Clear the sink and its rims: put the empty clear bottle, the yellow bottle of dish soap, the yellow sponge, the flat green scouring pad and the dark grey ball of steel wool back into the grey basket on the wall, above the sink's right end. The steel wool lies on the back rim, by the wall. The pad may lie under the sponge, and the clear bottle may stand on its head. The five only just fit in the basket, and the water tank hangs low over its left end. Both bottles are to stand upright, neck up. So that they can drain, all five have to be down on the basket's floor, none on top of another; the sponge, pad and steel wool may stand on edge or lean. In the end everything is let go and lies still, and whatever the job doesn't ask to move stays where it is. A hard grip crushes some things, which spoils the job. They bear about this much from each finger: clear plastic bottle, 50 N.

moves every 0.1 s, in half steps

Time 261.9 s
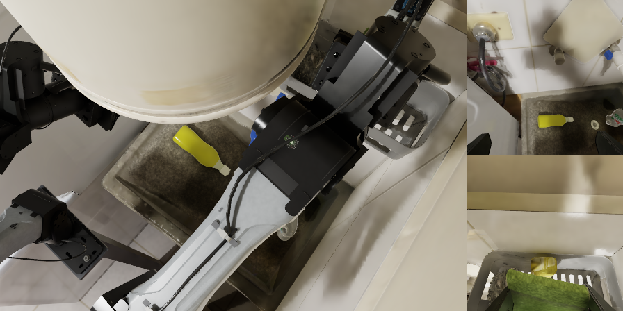C572 R548613322547550573584500446060 L449661340556555562574501433092

hold
R499506502
R502506501
R502506501
R501506503
R501506503
R501506503
R501506503
R501506503
R501506503
R503520514
R507534525501498503500
R512552533
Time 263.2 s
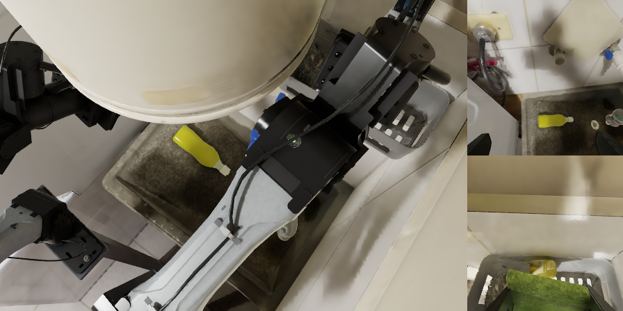C572 R549615324547548574584500446060 L449661340556555562574501433092

R507560538499498506500
R504564537501498507500
R505568535499498506500
R503572523497500507500
R500562515
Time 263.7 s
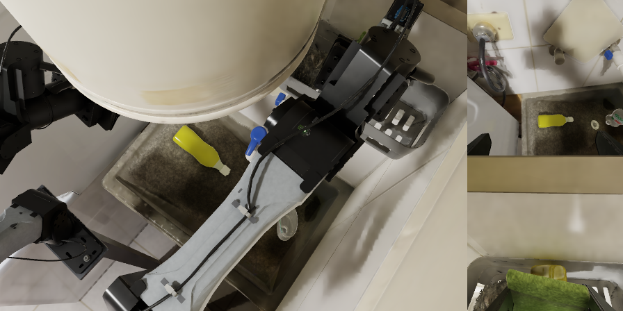C572 R551627330545549574585502447060 L449661340556555562574501433092

R497548507
R495536502
R495522502
R493518501
R494514499
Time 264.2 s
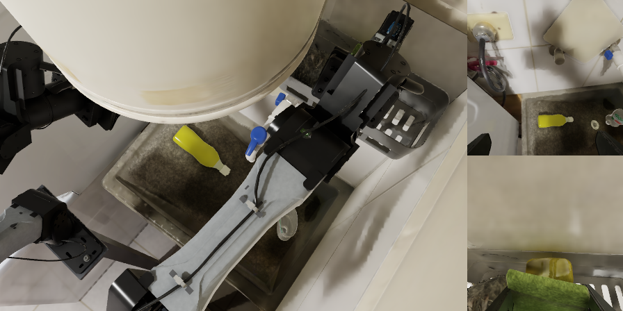C572 R552635331545551574585503447060 L449661340556555562574501433092

R494514499
R494512499
R494512499
R494514499
R494508499
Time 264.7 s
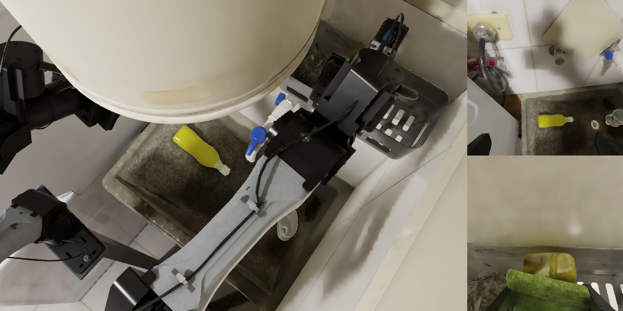C572 R552639331544551574585503447060 L449661340556555562574501433092

R494502499
R494496499
R494494499503500499523
R494496499503500499523
R494496499503500499512
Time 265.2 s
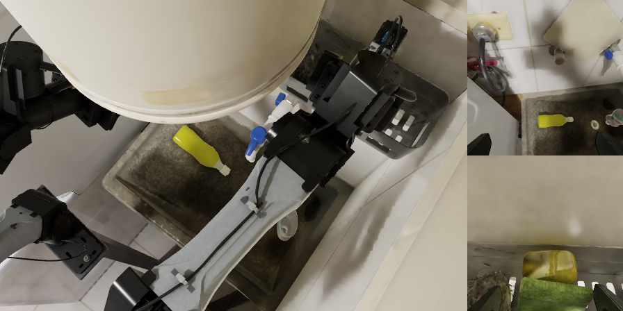C572 R551639331545550574585503447081 L449661340556555562574501433092

R496498500
hold
hold
hold
hold
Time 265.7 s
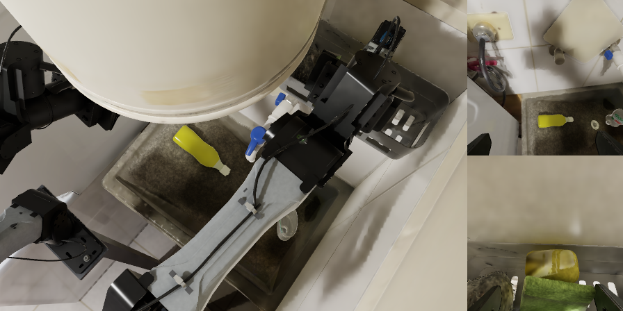C572 R551639331545550574585503447081 L449661340556555562574501433092

hold
hold
R498490495500500500511
R496480489500500500511
R494466480500500500505
R491448474
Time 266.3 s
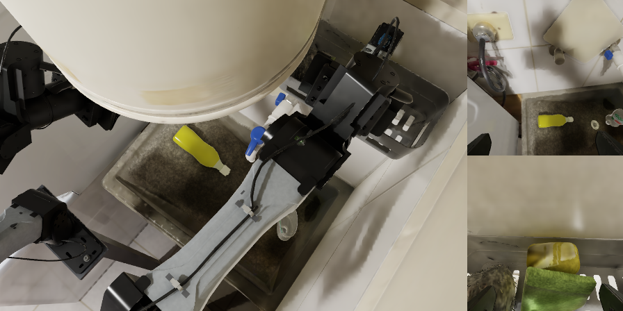C572 R549639329543553573585504447092 L449661340556555562574501433092

R494432465502502494500
R492422457503504493500
R498434445502508490500
R504448434500514489500
R509470449497512492500
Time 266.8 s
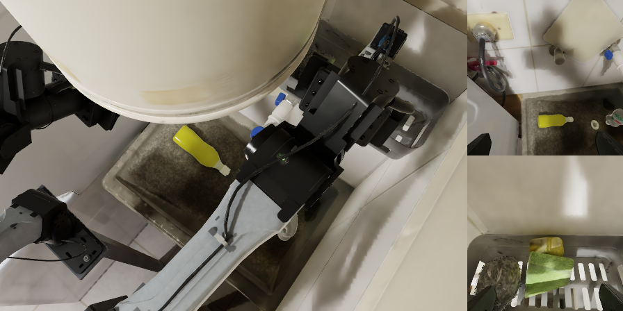C572 R546627321548550572583502444092 L449661340556555562574501433092

R512494468495508496500
R514512487494504499500
R515518491493502501500
R514516493493502501500
R514516493493502501500
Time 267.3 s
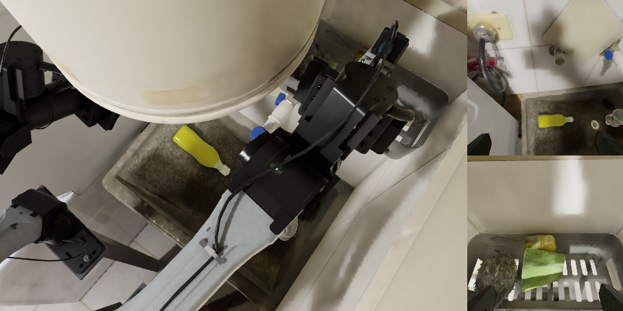C572 R546626318550550571582501442092 L449661340556555562574501433092

R512512497
R509510500
R506508502
R506506502
R503502503
